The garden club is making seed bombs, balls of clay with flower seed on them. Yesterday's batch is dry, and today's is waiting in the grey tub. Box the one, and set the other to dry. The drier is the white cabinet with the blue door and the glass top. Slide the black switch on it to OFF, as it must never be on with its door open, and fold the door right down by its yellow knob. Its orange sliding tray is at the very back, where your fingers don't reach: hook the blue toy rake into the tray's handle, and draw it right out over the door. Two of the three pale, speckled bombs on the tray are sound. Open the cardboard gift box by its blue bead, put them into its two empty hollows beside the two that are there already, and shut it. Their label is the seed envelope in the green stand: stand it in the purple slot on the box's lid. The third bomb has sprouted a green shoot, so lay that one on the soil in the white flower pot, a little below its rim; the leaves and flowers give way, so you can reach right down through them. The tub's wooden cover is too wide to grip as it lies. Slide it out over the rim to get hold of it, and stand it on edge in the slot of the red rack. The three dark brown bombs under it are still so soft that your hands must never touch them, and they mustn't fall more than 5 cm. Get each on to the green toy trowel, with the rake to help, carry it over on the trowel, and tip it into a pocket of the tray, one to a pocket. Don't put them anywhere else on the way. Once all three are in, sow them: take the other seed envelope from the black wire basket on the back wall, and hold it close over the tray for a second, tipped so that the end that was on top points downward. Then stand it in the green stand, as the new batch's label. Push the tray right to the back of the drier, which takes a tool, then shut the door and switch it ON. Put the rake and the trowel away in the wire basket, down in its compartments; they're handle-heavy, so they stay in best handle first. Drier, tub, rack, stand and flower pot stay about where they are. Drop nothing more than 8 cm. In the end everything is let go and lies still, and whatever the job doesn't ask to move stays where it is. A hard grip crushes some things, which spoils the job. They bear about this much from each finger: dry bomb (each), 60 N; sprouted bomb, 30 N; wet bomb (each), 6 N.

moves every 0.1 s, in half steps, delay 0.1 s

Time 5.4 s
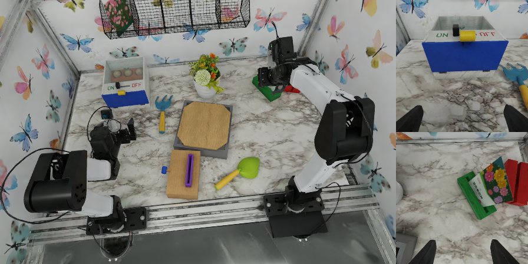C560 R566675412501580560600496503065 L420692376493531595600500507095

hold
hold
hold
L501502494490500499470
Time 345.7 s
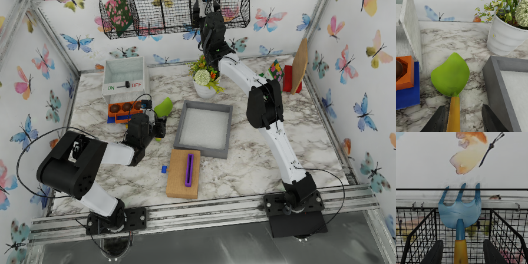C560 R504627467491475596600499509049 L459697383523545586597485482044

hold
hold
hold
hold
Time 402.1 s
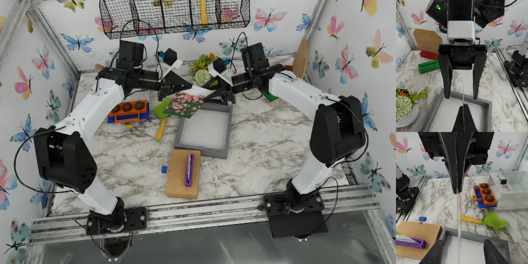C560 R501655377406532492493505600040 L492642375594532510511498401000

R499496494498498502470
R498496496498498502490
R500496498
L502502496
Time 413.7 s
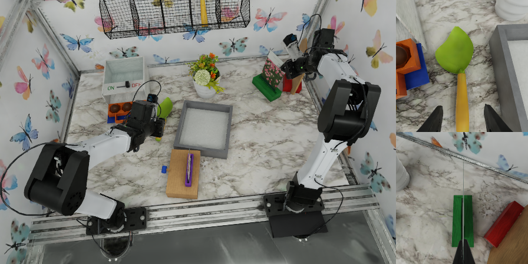C560 R581676427464571560586500551000 L457697378515572568598500478049

R500516500
R500514502
R500516502
R500518502
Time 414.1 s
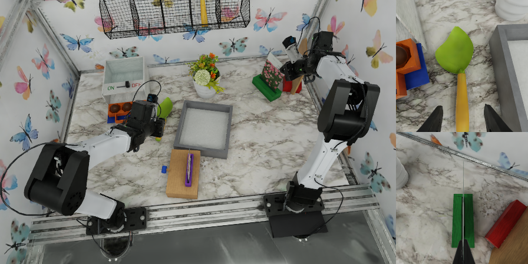C560 R581679427464572560586500551000 L457697378515572568598500478049

R500516500
R500516498
R500516498
R500516496
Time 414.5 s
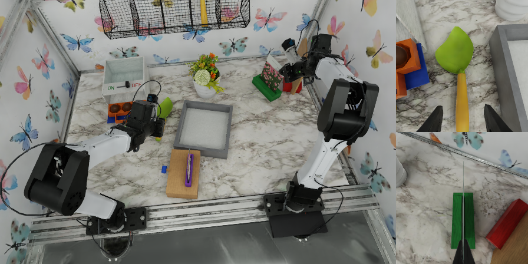C560 R581681427464572560586501551000 L457697378515572568598500478049

R500510498
R500504500
hold
hold
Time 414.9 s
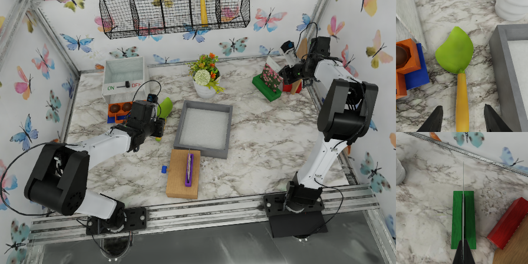C560 R581683427464572560586500551000 L457697378515572568598500478049

hold
hold
R500500498498500502540
R500500498498500502540
R500498498500500502525
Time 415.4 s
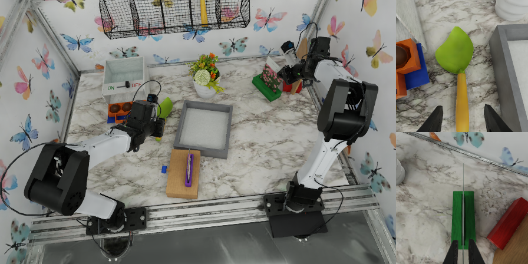C560 R581683427464572560586500551026 L457697378515572568598500478049

hold
hold
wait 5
R504484480496498502500 L504512520506498499500
R510468461492498501500 L508526543511496495500
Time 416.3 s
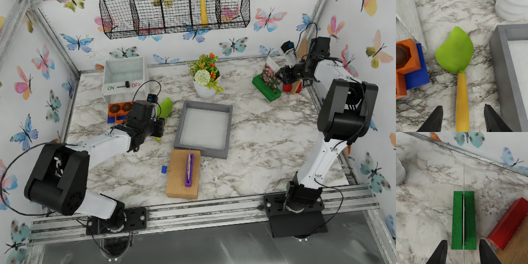C560 R581683427464571560586501551039 L457697378515572568598500478049

R515442449496502502500 L508546547510496497500
R523412446504506500500 L504552541508496497500
R512398441514512501500 L503540528508496497500
R496406433516518501500 L502534518508498497500
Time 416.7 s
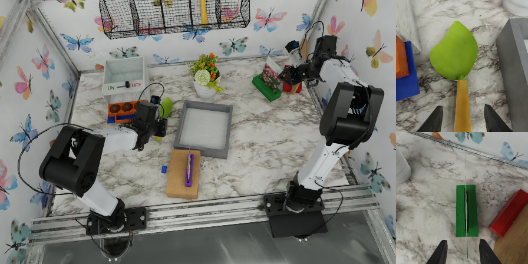C560 R583677421464572559587503549039 L458706383514572568598500480049

R487436443510516503500 L501524508506498499500
R487446449510520503500 L496534496500498500500
R481452448510524503500 L493544485496498502500
R479460446510522501500 L492548479494498503500
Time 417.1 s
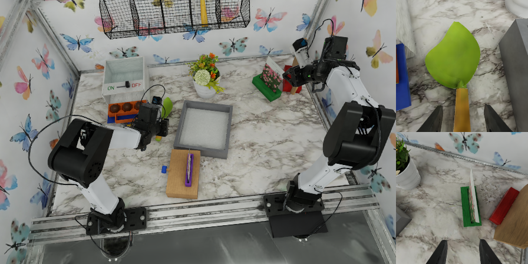C560 R581668410467568565591503542039 L458710386514570570598500480049

R479448442512524501500 L492538481494498503500
R485444444514526499500 L495520486
R485450444512526499500 L497510490
R484456452512522499500 L497510490
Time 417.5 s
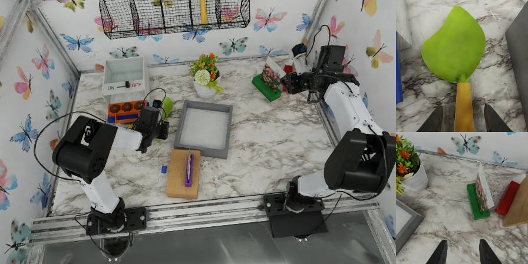C560 R576662399471565570594504535039 L458714385513572568598501480049

R487462465510516499500 L497510488
R491472471508512499500 L497512488
R494476477508510497500 L497512488
R496480480506508497500 L497512488
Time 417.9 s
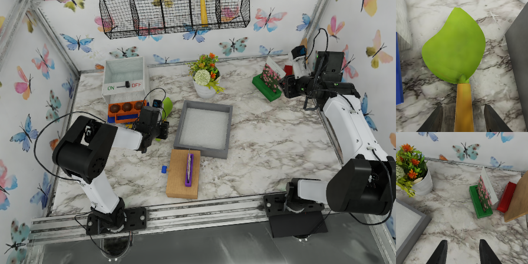C560 R572657393474562574595503530039 L458713385513571569598501481049

R498480482506506497500 L497512488
R499482484506506497500 L497512488
R498484484504506496500 L497512488
R498484484504506496500 L497512488
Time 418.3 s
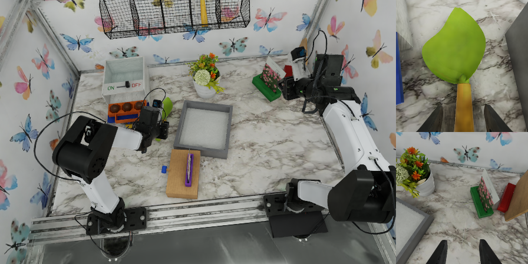C560 R570656390475560576595502530039 L457714385513571569598501481049

R498482484506506497500 L499508490
R501486486504506496500 L501504494
R505490490504506496500
R506490497502506496500
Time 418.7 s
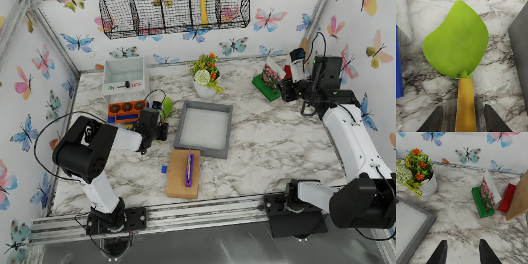C560 R569654389475559577596502529039 L457715384512572568598501481049

R508492497
R506490499
R506490499
R506490499
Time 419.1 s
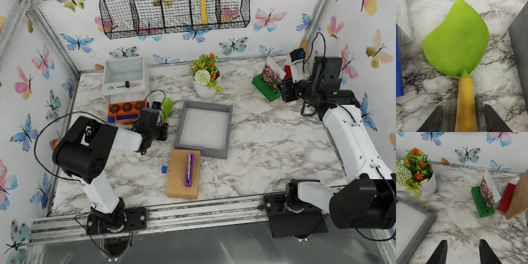C560 R569655388476559577596502529039 L457715383512572568598501481049

R506490499
R506490499
R504490498
R504490498
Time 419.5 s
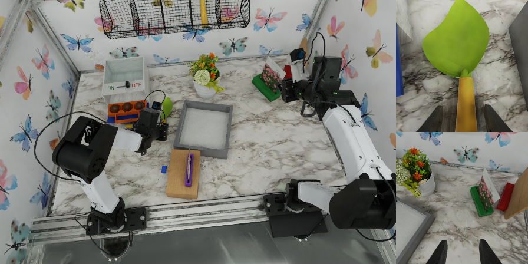C560 R569655388477559577596501528039 L457715383512572568598501481049

R502492498
R502494500
R502494500
R500494500
R500492500
R500494500
R500494500
R500492500
R500492500
R500492500
R500492500
R500492500
R500492500
R500492500
R502494502
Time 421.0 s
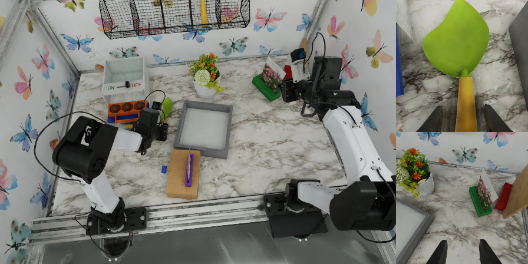C560 R570654388478559578596500527039 L457715383512572568598501481049

R500496502
R500496502
R500496502 L500500500500500500460
R502496502 L500500502500500500460
R500496502 L500500502500500500469
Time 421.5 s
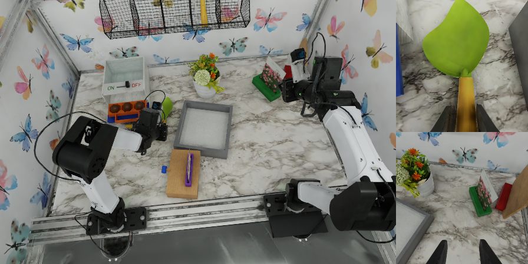C560 R570654388478559578596500527039 L457715383512572568598501481026

R500496502 L500500500500500500478
R502496502 L500500500500500500478
R502496502 L500500500500500500478
R500496502
R500496502
R500496502
R502496502
R502496502
R500496502
R500496502
R502496502
R502496502
R502496502
R500496502
R500496502
R500496502
R500496502
R502496502
R502496502
hold
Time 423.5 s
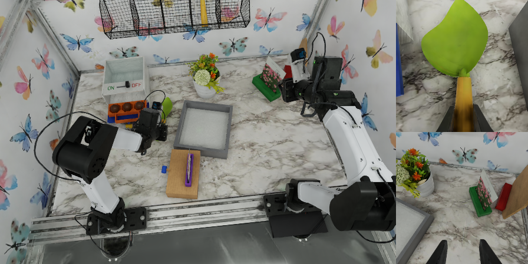C560 R570654388478559578596500527039 L457715383512572568598501481022

hold
L492478473488500503490
L483456448475498508490
L474434433471494509490
L472422437473492508490
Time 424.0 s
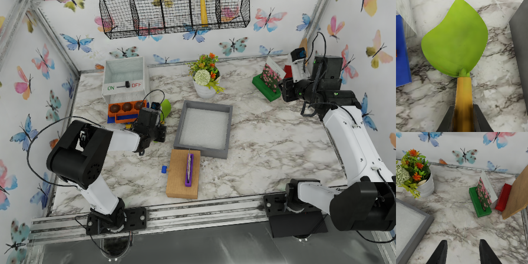C560 R570653388478558578596500527039 L455712379511576564598502482022

L466434433471488509490
L457454422465486511490
L464478434469488511490
L460480432469488511490
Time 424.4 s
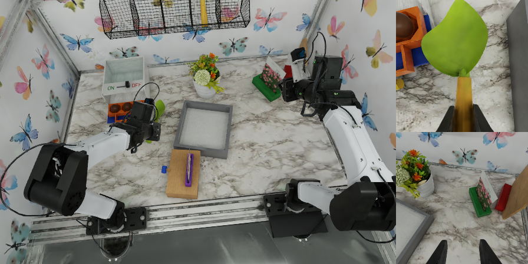C560 R570653388478558578596500527039 L451701371506582556599503486022

L457474428467486511490
L461470442475488508490
L457460440475486508490
L452462431471486509490
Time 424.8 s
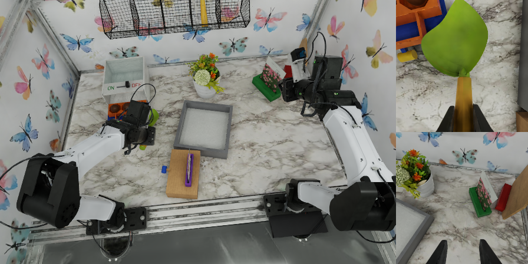C560 R570653388478558578596500527039 L447698362499589545599505491022

L458466438473488510490
L454462431471486511490
L451462423467486511490
L453462427469486511490
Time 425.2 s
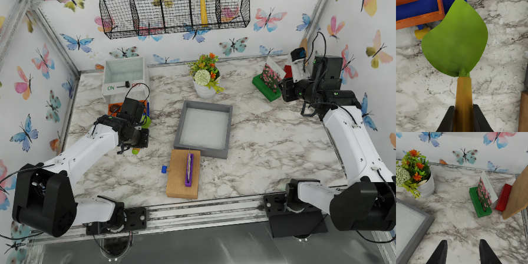C560 R570653388478558578596500527039 L441694354494594534600508496022

L448454431471484511490
L444450433471484509490
L454464456479486508490
L468482473485490507490
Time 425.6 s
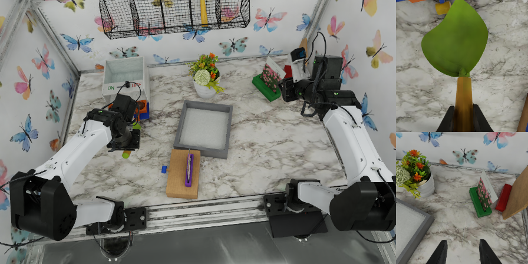C560 R570653388478558578596500527039 L434688347488597522599512503022

L483496486489496505490
L486500495492498503490
L488502503494498503490
L489502507
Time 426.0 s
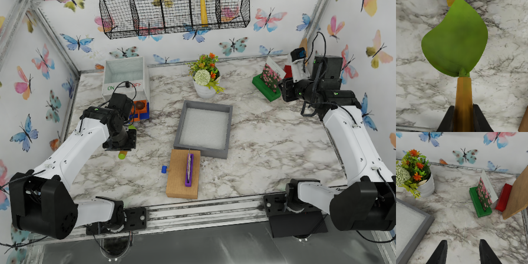C560 R570653388478559578596500527039 L432688346486597518599513505022

L491502511498498502490
L491498507
L492494503
L494494499
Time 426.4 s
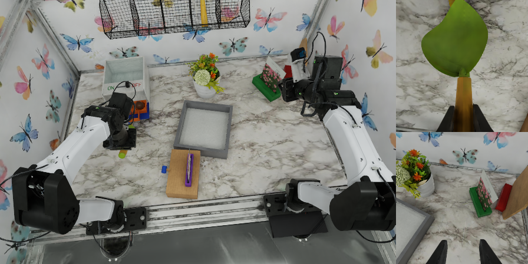C560 R570653388478559578596500527039 L431690347486597517599513507022

L494494497
L494494497
L494494497
L494494495
L494494495
L494494495
L494494495
L494494495
L494494495
L496494496
L496496498
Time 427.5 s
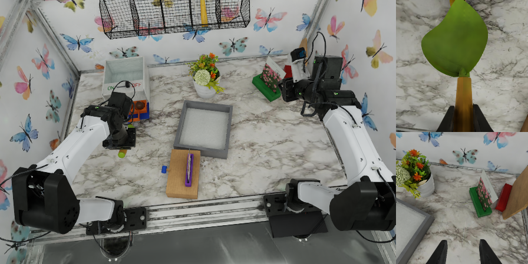C560 R570653388478559578596500527039 L431689348486597517599513507022

L498498498
hold
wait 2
L499498510
L498500520
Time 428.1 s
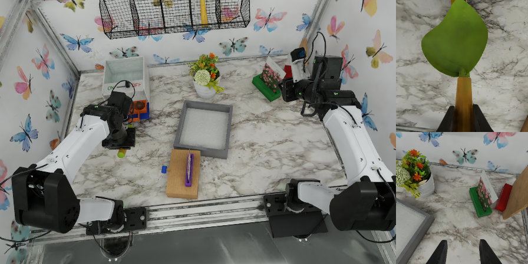C560 R570653388478559578596500527039 L431689347485598517599514506022

L495502528
L497502530
L497500532504500502490
L499500536
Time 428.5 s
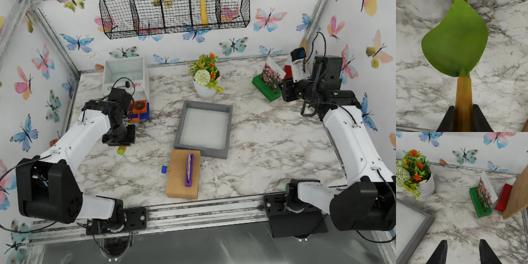C560 R570653388478559578596500527039 L430689351485598515599515507022

L499500536
L498500538
L498500540
L498500544506500501490
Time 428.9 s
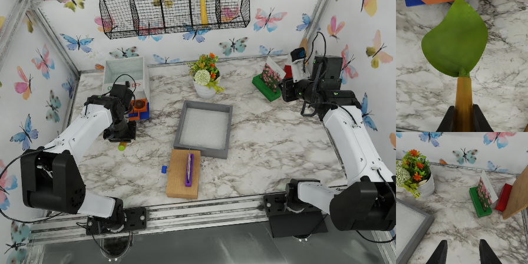C560 R570653388478559578596500527039 L429690354484598514599516506022

L498500544506500501490
L498500546506500501490
L498502546508500501490
L498504548508500501490
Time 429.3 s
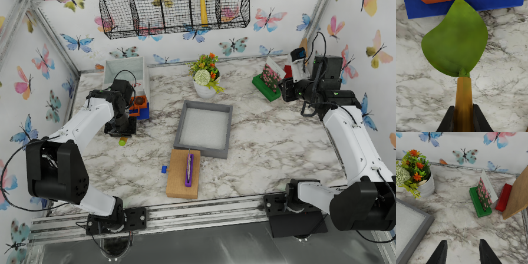C560 R570653388478559578596500527039 L429690359483598513598516507022

L496506548506500499490
L495506550506500499490
L495504554506500499490
L497504556
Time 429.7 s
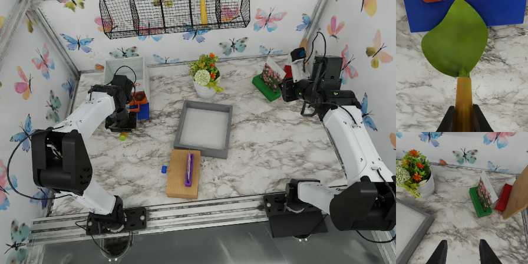C560 R570653388478558578596500527039 L428691365483598513598516507022

L497502558
L497502558
L497502556
L497502556
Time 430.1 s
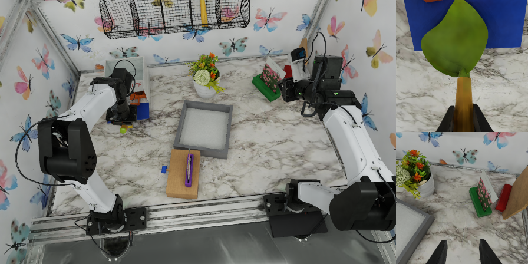C560 R570653388478558578596500527039 L427692373483598514598517507022

L497502554
L499502554
L499502552
L499502550500502498490
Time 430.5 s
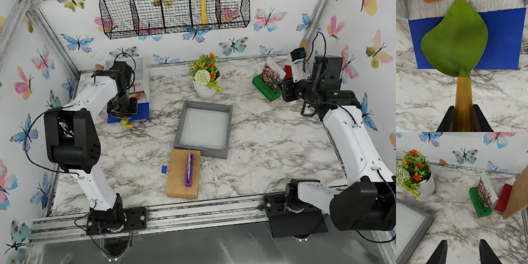C560 R570653388478558578596500527039 L426692382482597514598517507022

L497502550
L497504550
L498504548
L500504548
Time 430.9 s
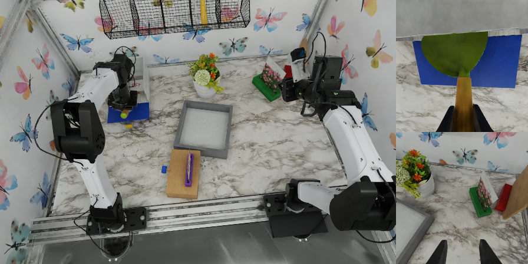C560 R570653388478558578596500527039 L425692390482597515598517507022

L500504542
L501504536
L501504528
L502506524
